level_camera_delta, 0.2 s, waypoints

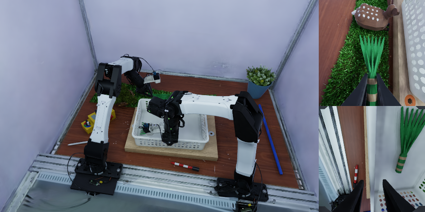R 56 772 569, -1 99 10, 9 -10 99, 44. L -36 819 915, 62 78 -10, -2 -12 -99, 20. Camera 882, 1 71 71, 100 -1 0

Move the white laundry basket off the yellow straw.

R502513500499499497499 L500500500500500500480
